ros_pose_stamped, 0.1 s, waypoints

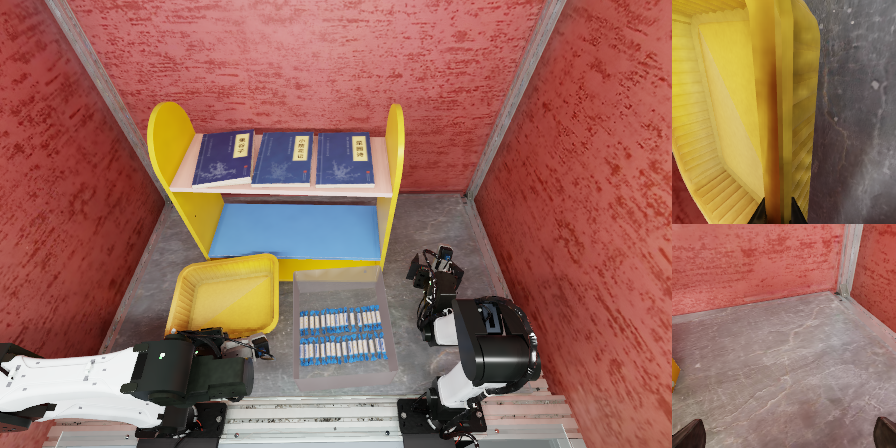R 372 -344 115, 95 -21 -23, -23 -97 -5, 93. L 127 184 207, 69 3 -72, -72 -12 -69, 11. Camera -118 -62 887, 63 0 -77, -1 -100 -1
right_pose: {position: {x: 0.3718, y: -0.3437, z: 0.1149}, orientation: {x: 0.777, y: -0.104, z: 0.619, w: 0.053}}
right_gripper: {position: 0.0932}
left_pose: {position: {x: 0.1265, y: 0.1839, z: 0.2072}, orientation: {x: -0.699, y: 0.611, z: -0.270, w: 0.256}}
left_gripper: {position: 0.0106}

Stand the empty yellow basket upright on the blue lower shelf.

right_pose: {position: {x: 0.3718, y: -0.3439, z: 0.1150}, orientation: {x: 0.776, y: -0.105, z: 0.619, w: 0.053}}
left_pose: {position: {x: 0.1760, y: 0.1433, z: 0.2472}, orientation: {x: -0.644, y: 0.664, z: -0.266, w: 0.271}}
left_gripper: {position: 0.0000}
